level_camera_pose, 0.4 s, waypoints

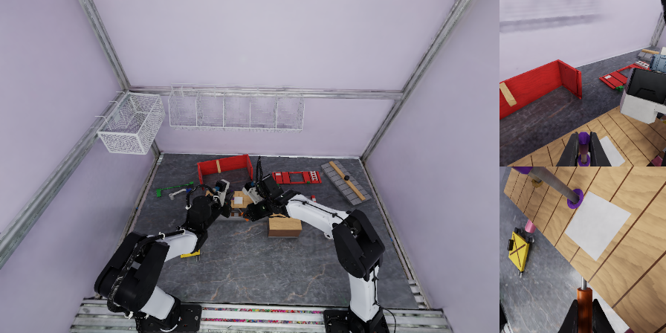R -9 780 395, -65 75 10, 67 52 53, 13. L -70 710 457, 49 23 84, 86 0 -51, 10. Camera 859, 1 77 64, 100 -1 0
R498695349435575510567552553013 L482678364549523584586500449010

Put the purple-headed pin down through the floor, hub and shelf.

R497694348435575512569552551000 L482678364549524584586500449000
